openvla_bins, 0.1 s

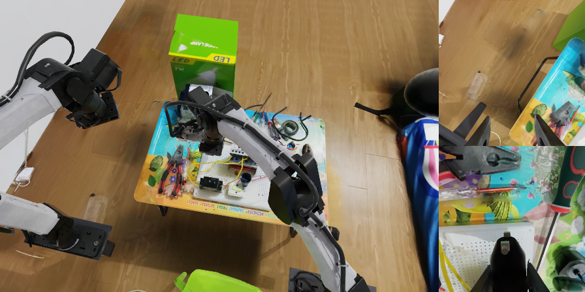R -24 4 849, -9 33 94, 17 -92 35, 34. L -318 -76 744, -15 15 98, 92 -33 20, 46. Camera 814, 0 -48 -88

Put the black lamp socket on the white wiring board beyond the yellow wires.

128 129 130 128 128 128 0 128 128 128 128 128 128 128
